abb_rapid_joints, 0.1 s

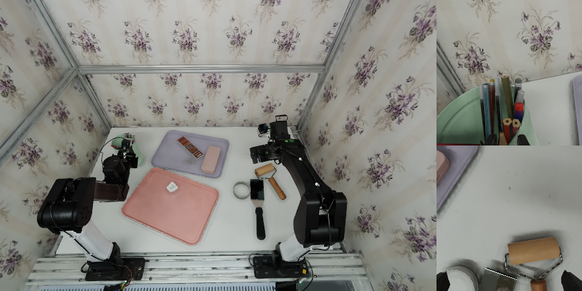R joints 2 91 76 -42 -6 -11, 404 -267 186, 55 14 -82, 26 -97 0, 84. L joints 2 100 34 60 -4 19, 460 334 165, 99 11 -9, 7 -95 -32, 13. Camera -138 -63 878, 65 -2 -76, -2 -100 1
T_ROB_R: MoveAbsJ [2.0,91.2,75.7,-41.6,-6.5,-10.7], vmax, fine, tool0;
T_ROB_R: g_MoveTo 84.0;
T_ROB_L: MoveAbsJ [2.3,100.3,34.3,60.4,-3.6,18.5], vmax, fine, tool0;
T_ROB_L: g_MoveTo 13.0;

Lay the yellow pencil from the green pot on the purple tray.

T_ROB_R: g_MoveTo 84.6;
T_ROB_L: MoveAbsJ [2.7,101.3,35.1,61.6,-3.1,18.7], vmax, fine, tool0;
T_ROB_L: g_MoveTo 12.2;
